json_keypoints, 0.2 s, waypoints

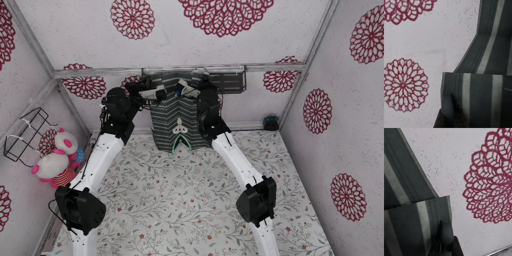R 607 -107 462, 97 -7 22, -24 -24 94, 11. L 607 114 468, 91 -36 21, 12 -25 -96, 11. Camera -61 -44 887, 69 -1 -72, -3 -100 -2
{"right": {"points": [490.4, -97.8, 434.7, 610.7, -103.0, 446.9, 603.3, -110.5, 476.5]}, "left": {"points": [497.8, 157.0, 443.0, 608.7, 109.7, 453.0, 605.0, 117.6, 483.0]}}

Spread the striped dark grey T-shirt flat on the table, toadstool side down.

{"right": {"points": [490.4, -97.6, 434.7, 609.4, -104.4, 452.2, 604.7, -109.1, 471.1]}, "left": {"points": [497.8, 157.0, 442.9, 608.0, 111.1, 458.6, 605.6, 116.2, 477.8]}}
